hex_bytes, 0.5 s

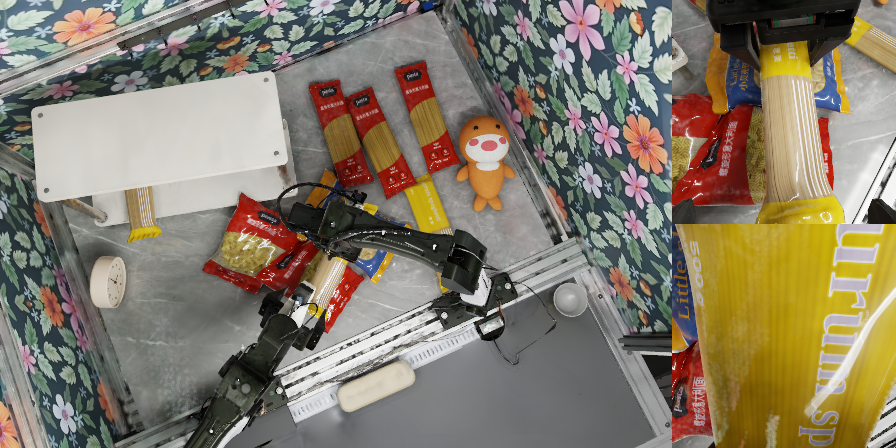R 10 1368 209, 4 100 -3, 91 -5 -40, 57. L -71 1293 76, 38 67 63, 86 -1 -51, 92. Camera 1524, 0 98 19, 100 0 0

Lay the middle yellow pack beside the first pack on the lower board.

7F980080580780F8179988027F97FD800800800062
